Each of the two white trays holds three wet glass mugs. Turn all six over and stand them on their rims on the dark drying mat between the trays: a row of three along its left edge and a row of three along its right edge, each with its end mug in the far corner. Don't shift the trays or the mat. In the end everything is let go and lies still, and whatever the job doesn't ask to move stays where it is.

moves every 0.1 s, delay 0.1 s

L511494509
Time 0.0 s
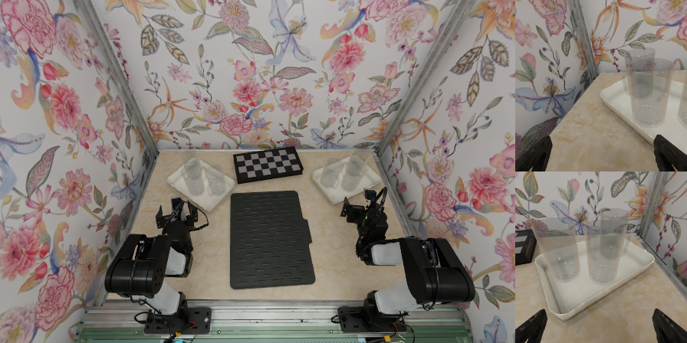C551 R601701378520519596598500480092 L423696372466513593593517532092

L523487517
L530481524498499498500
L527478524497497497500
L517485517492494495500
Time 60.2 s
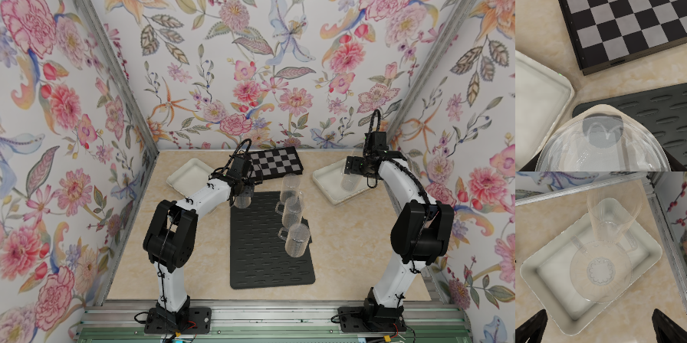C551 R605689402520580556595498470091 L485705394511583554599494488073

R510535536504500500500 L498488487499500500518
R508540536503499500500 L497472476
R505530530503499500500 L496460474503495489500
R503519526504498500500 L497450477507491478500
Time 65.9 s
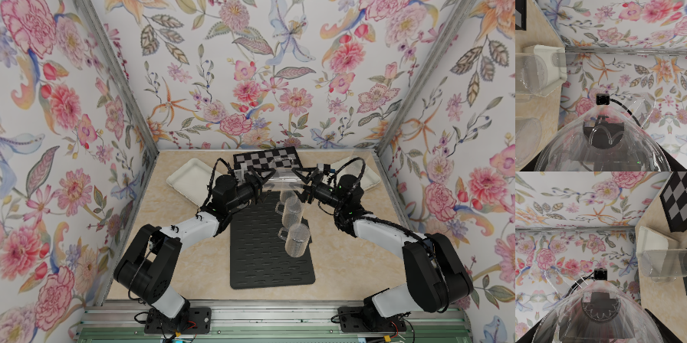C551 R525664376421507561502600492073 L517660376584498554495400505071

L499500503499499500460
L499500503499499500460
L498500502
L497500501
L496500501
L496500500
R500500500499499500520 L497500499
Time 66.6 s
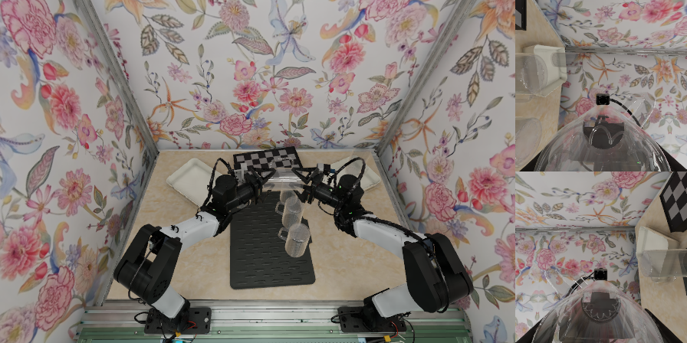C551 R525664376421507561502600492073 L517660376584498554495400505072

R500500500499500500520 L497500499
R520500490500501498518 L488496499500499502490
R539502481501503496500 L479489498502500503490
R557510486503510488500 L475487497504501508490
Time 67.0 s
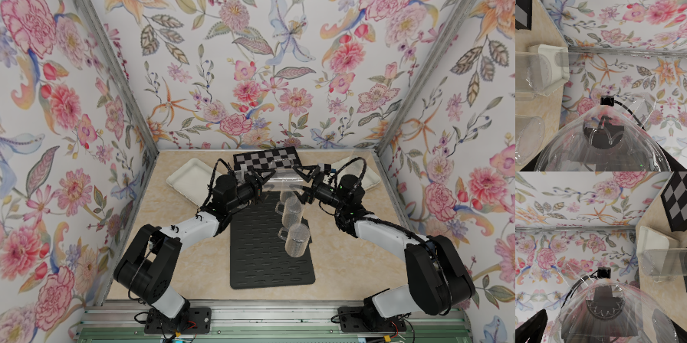C551 R529663373421507561503600493091 L516660376584500554496400507072

R565516499506516480500 L474490496506502513490
R560526518505517473500 L480496491508506519490
R555538531501517469500 L484499487509509524490
R552543538499516466500 L484508484510510530490
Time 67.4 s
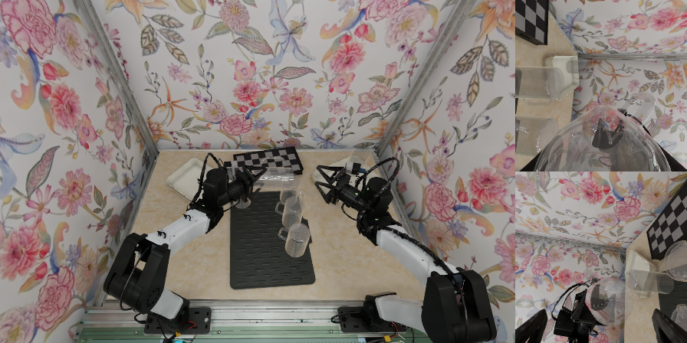C551 R550662376436512576522597503091 L508661378582512555511401506072

R552540540499515464500 L483515483510510534490
R553542539498514463500 L483523481509511537490
R553543537496513462500 L483528481508512538490
R555543537494511461500 L481529482509511539490
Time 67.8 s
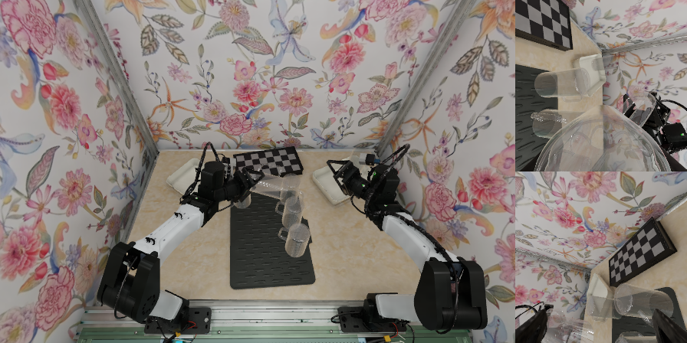C551 R567668390455527585554584502091 L504667374579536550542409498072

R557542537492510460500 L478527482510511540490
R560541538489509460500 L478526482510511540490
R561542536487508460500 L477523483510511540490
R561544534484506461500 L480523484510512540490
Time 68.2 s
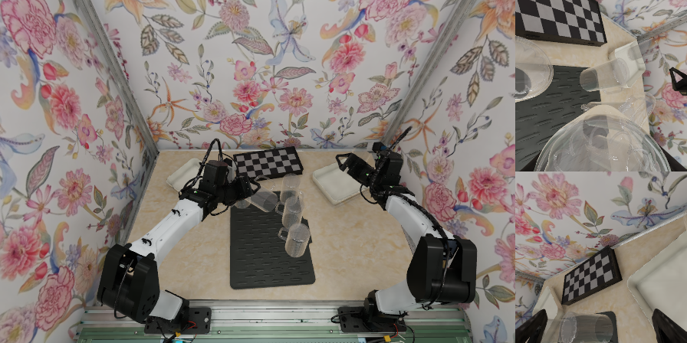C551 R586673403477542588581558494091 L497678371564560547572432488072

R561545532482504461500 L480523485510511540490
R561546530479502462500 L481525488510511540490
R560546528477501464500 L482527490509510540490
R553544522477500470500 L483529494509509537490
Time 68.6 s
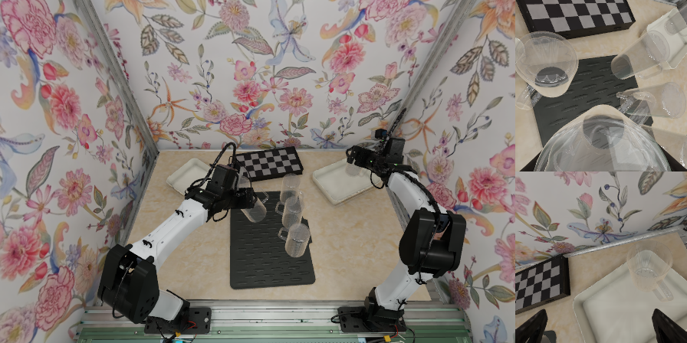C551 R605678417498555584596523487091 L493686366544577547590464475072

R546543516478499476500 L483532496508508535490
R530539504481499485500 L485538498506505524490
R517535496485500492500 L486546497503503516490
R507531491488501497500 L490543498501502509490
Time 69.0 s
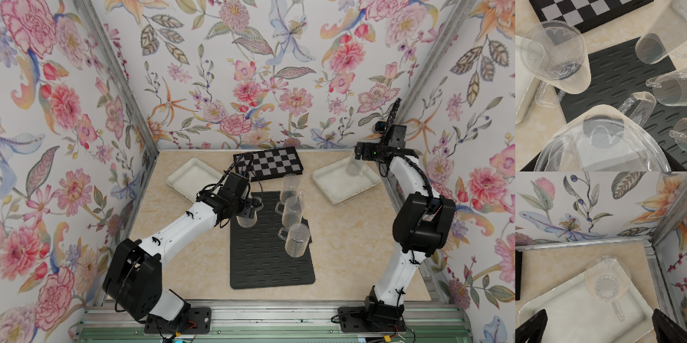C551 R616682422509564577599501487091 L489697365525584549594490469072

R504526494491501500500 L496532501502502504490
R504524496493502501500 L501515504503502501490
R504522497494502501500 L502506503504502500490
R503520498495502501500 L501503502503502500490
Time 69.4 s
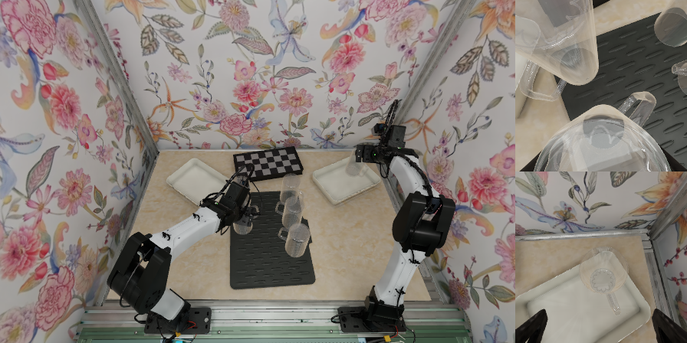C551 R616684420510566574599499487092 L488704365522584549595493469072

R503516498496501501500 L500504499502502501490
R502510498 L499505498
R502504499 L498506497500503502490
L499505497
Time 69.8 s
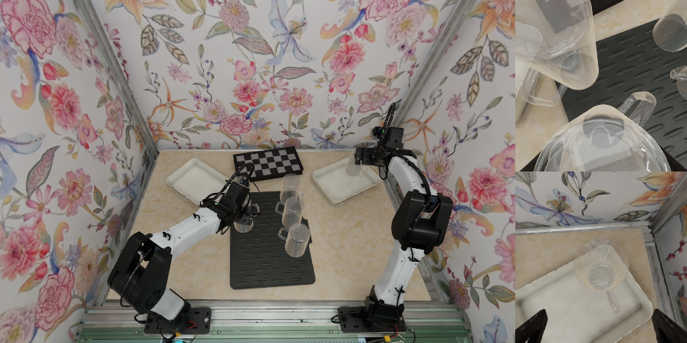C551 R617688420510569572599499487091 L488705365522584550595494468072

L500502498
hold
hold
hold
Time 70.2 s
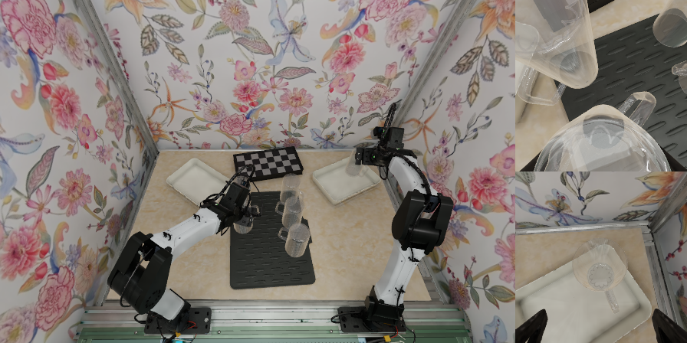C551 R617688420510569572599499487092 L488705365522584550594495466072

hold
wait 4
R502509514502500500500 L500501499500500499521
R503516529504500499500 L500502499500500500521
R503525539504500499500 L498483491500500499519
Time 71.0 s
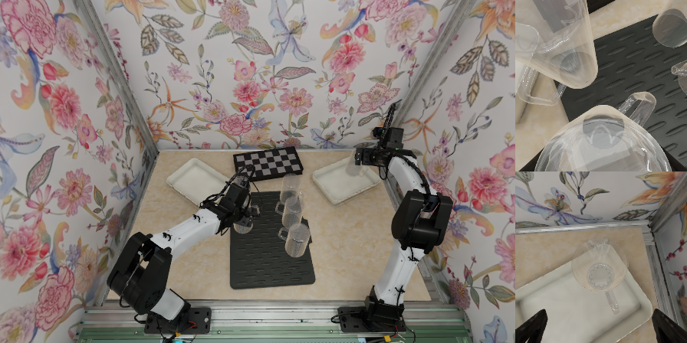C551 R617692422510570571599499487091 L488706365523584550594495466091

R501524544505500499500 L496462484501500498500
R500514541507500499500 L493447476500499494500
R499506538508500499500 L493438472499498489500
R497499532508500499500 L494455477495496480500
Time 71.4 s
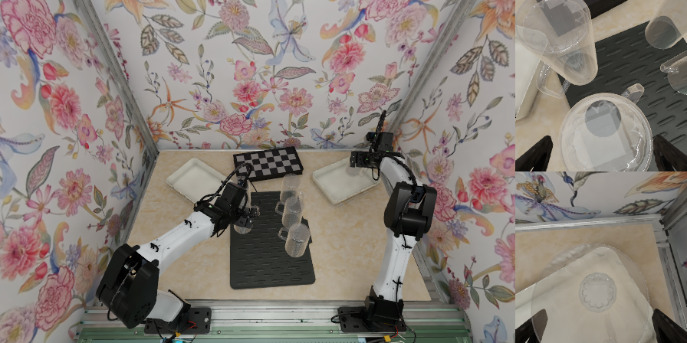C551 R619705432510571570599500486092 L486693361527580553593492465091

R495496528507500499500 L494477482491494474500
R496493518505500499500 L497489487488494470500
R498490510504500499500 L503492489487495468500
R499488506503500499460 L512483492489496465500
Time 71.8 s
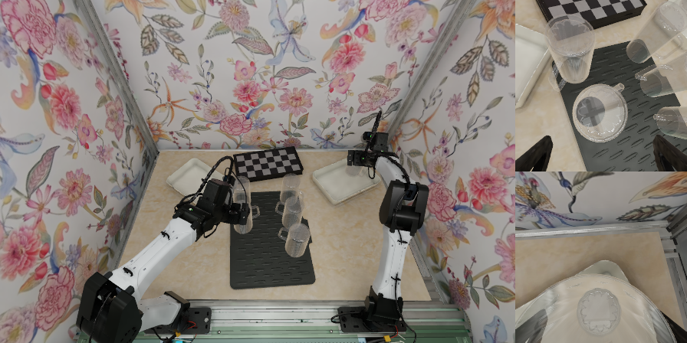C551 R619708437510570571599500487092 L484686357543575550590466472091

R499487506503500499460 L515476495492497462500
R501488503502501500460 L515473497493496461500
R502490500501501500460 L514471498493496460500
R502477501502501500460 L515468500494496460500
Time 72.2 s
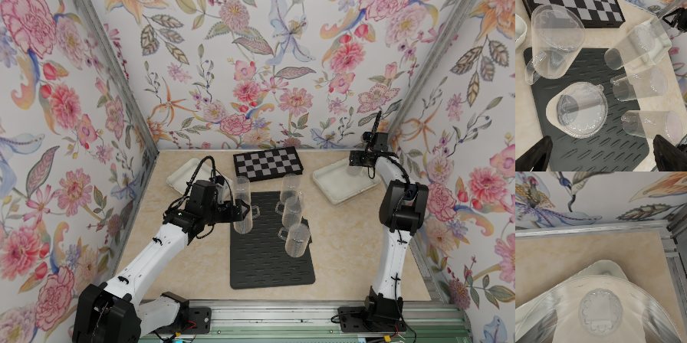C551 R619708436510570571599500486073 L487681356564560548574436481091

R500465501503500500460 L515465502494496460500
R499446502512501503490 L514464503495496460500
R499428505522501506490 L513463504495496460500
R499406506531502512490 L511462504496496461500
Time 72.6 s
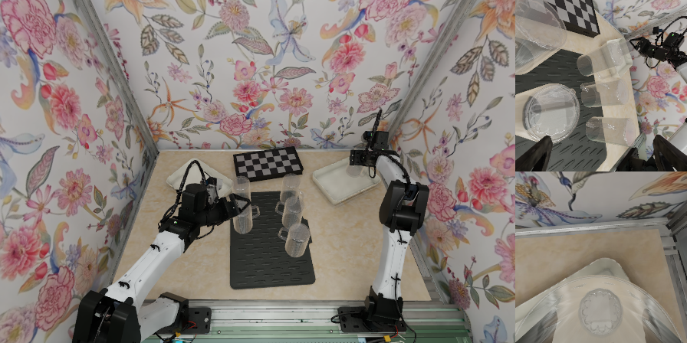C551 R618707435509571570599502485073 L491675356578538550548413491091

R499382510538502517490 L510461505496496462500
R490367508541501522490 L509460506498496464500
R480365501540499526490 L507460506498496465500
R458391484534496528490 L507464506498497469500
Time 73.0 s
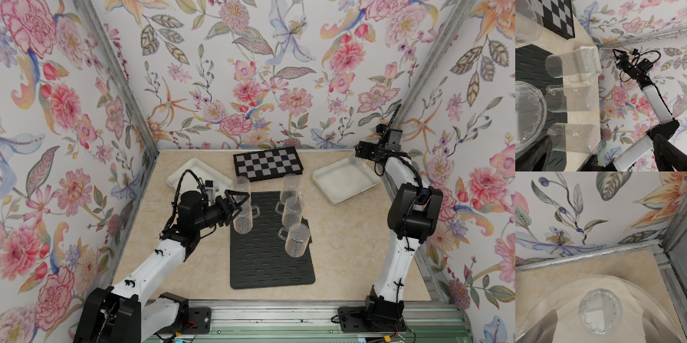C551 R618685436502552586595525483073 L493668358583513553517402497091

R442415472530493529490 L506466506498498473500
R429440462524491530490 L513472510499498481500
R421448460522489531490 L519479514499499488500
R419448459520489532490 L522486517498499493500
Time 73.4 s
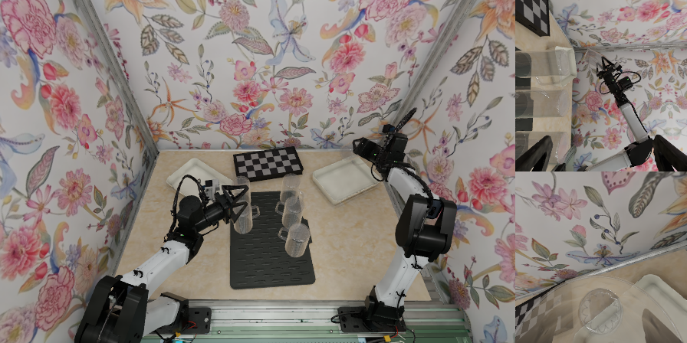C551 R600679424487539591584553490073 L497663360584499554499400500091

R423445457518489533490 L521484520499498495500
R426442456516489533490 L513482516501497496500
R427444455513489534490 L506484511502497497500
R426449453508488535490 L501487507501498497500
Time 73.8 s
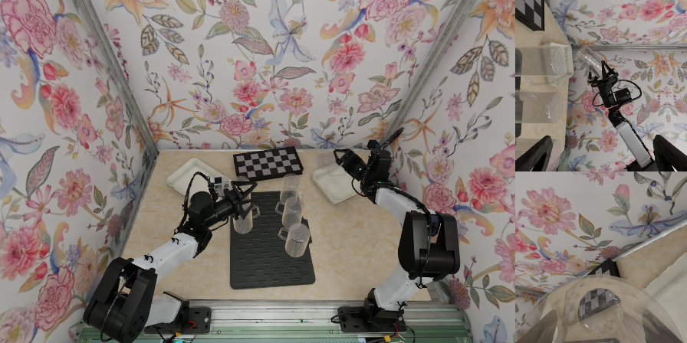C551 R574677409468529590563577497073 L502662363584499554497400502091

R427454452505487535490 L500488506501498497500
R428458451501487536490 L501488505
R430460451498487536490 L501488505
R433461452496487535490 L501490504
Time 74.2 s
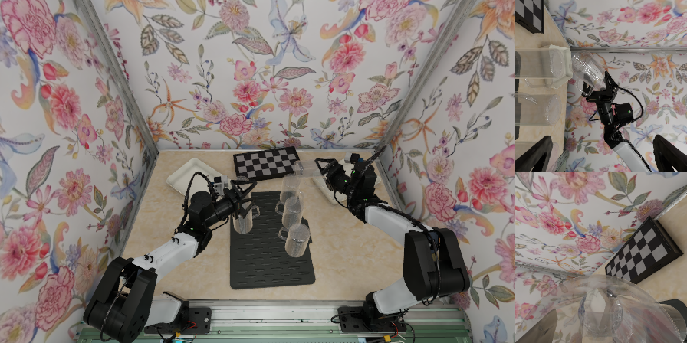C551 R549675393449524583536593495073 L501661364583497556496400502091

R438461454495488534490 L501493503
R449462461498491529490 L501498501
R457463467501493525490
R477463481505498518490
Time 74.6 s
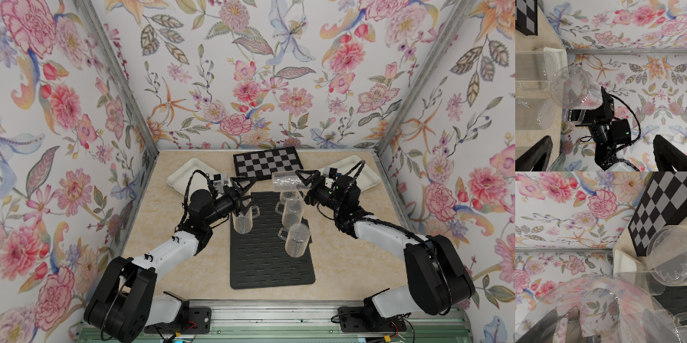C551 R528674378434520572513598485073 L501659365583496556494400501091

R492462491507501513490
R501462498509502509490
R503464499510502507490
R502465498510501506490
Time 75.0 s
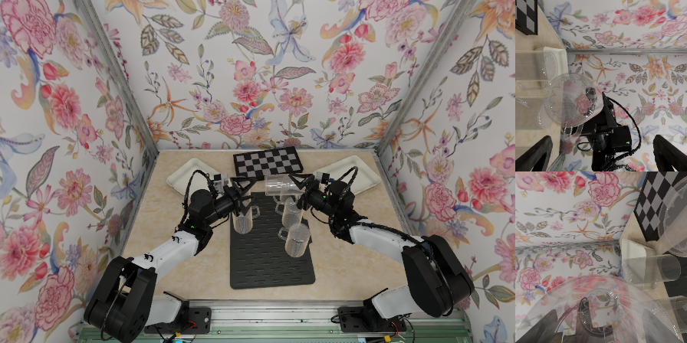C551 R525673376432518571507598482073 L502659365583496556494400501091

R502465498511501506490
R501469498510501505490
R501478499507501503490
R500490500503500501490
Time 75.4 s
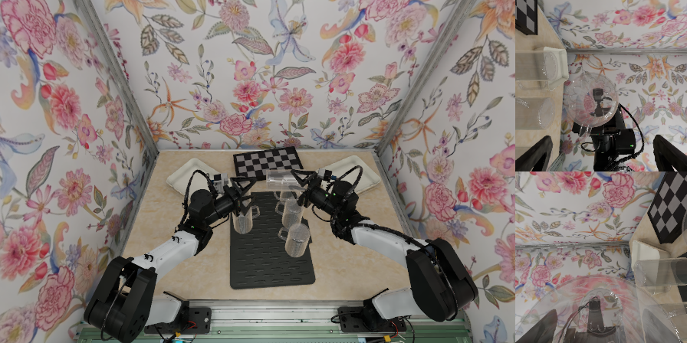C551 R525665376432508573502600491073 L502659365583496556494400501091

R500497500
hold
hold
L512501507499501501500
L523501515498501501500
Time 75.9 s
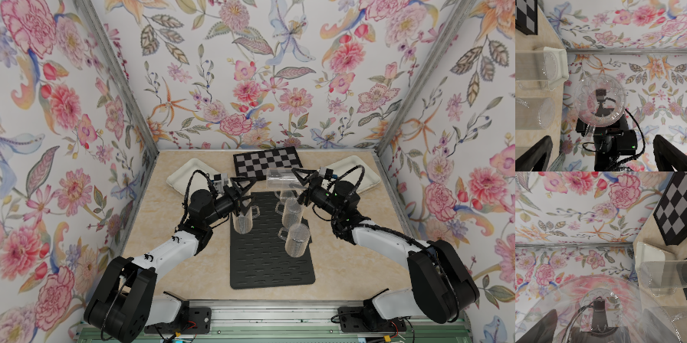C551 R525664376432507573502600491073 L502659365583496556494400501091

L533501522497501500500
L534502525497500500500
L529503523497499500500
L526501522
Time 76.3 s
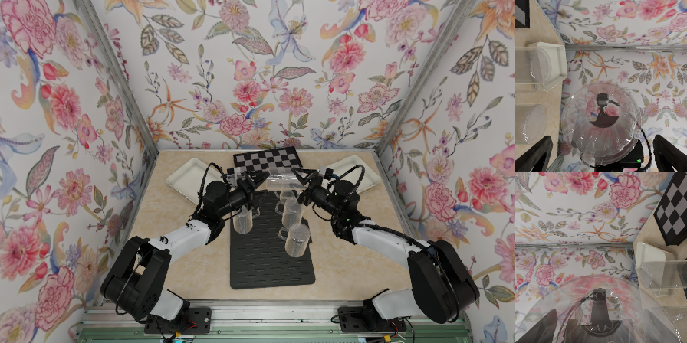C551 R525664376432508573502600491073 L514659372585498553495400503091

L519501517
L516502515498499499500
L508503509497499500460
L503503506498499500460
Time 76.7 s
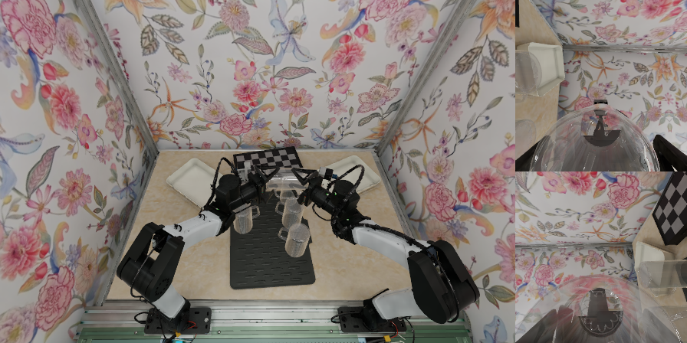C551 R525664376432508573502600491073 L521659377585498553495400504074

L500502502498499500460
L499501502499499500460
L499501502499499500460
L499501502499499500460
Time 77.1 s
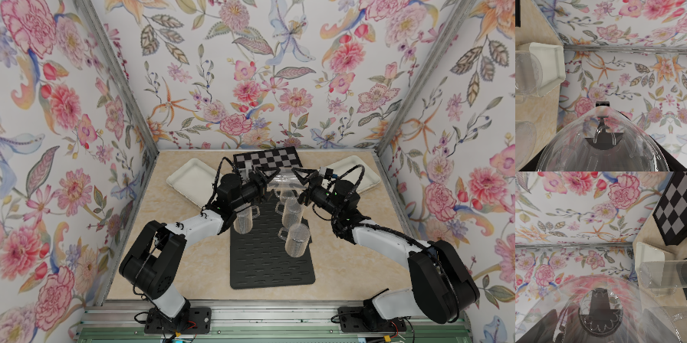C551 R525664376433508573502600491073 L521660377585498553495400504072

L498501501
L497501500
L496501499
L496501499
R500501500501500500520 L495501499
R500501500501500500520 L495501499
R511503491500500500518 L495501499
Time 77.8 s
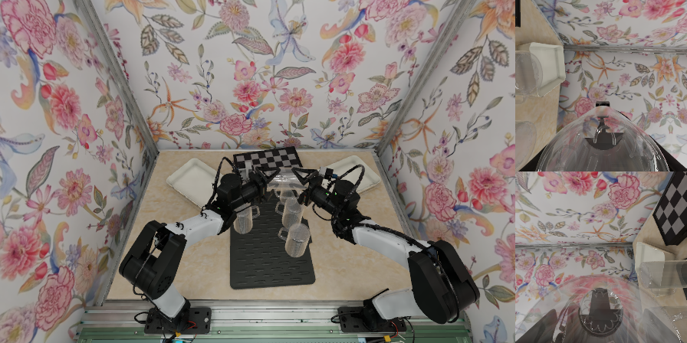C551 R525664376432507573502600491082 L521660377585498553495400505072

R523508481497501499500 L495499497
R533511469496500499500 L495497497
R537511463496500499500 L495498497
R530510466497499499500 L485502496500499502490
